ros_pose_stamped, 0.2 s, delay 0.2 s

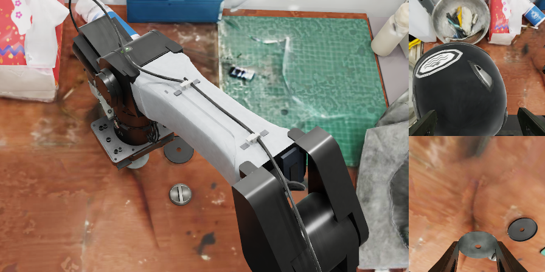R 338 2 60, 5 3 -100, 51 -86 0, 43. L 281 279 299, 47 2 -88, 1 -100 -2, 92. Camera 8 0 798, 43 -13 -89, -6 -99 11
right_pose: {position: {x: 0.3377, y: 0.0023, z: 0.0599}, orientation: {x: -0.964, y: -0.266, z: -0.027, w: 0.010}}
right_gripper: {position: 0.0433}
left_pose: {position: {x: 0.2813, y: 0.2795, z: 0.2995}, orientation: {x: -0.970, y: -0.003, z: -0.242, w: 0.010}}
left_gripper: {position: 0.0920}

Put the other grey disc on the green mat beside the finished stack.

right_pose: {position: {x: 0.3498, y: -0.0744, z: 0.0826}, orientation: {x: -0.961, y: -0.276, z: -0.028, w: 0.003}}
right_gripper: {position: 0.0277}
left_pose: {position: {x: 0.2814, y: 0.2794, z: 0.2997}, orientation: {x: -0.970, y: -0.002, z: -0.242, w: 0.010}}
left_gripper: {position: 0.0922}
